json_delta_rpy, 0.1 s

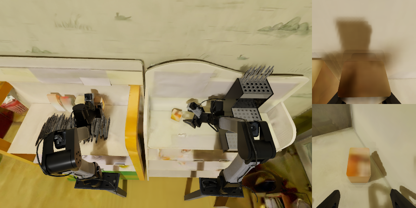R 369 -153 64, 37 75 -54, 91 -42 5, 76. L 389 380 107, 92 -1 -40, 0 -100 3, 50. Camera -106 34 910, 54 0 -84, 5 -100 2

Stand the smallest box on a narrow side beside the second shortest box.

{"right": {"position": {"x": 3.3, "y": 8.3, "z": -4.7}, "rotation": {"roll": 0.0, "pitch": 0.2, "yaw": 0.0}, "grip": 0.83}, "left": {"position": {"x": 1.9, "y": 0.2, "z": -6.3}, "rotation": {"roll": -0.4, "pitch": 0.0, "yaw": 0.0}, "grip": 0.11}}
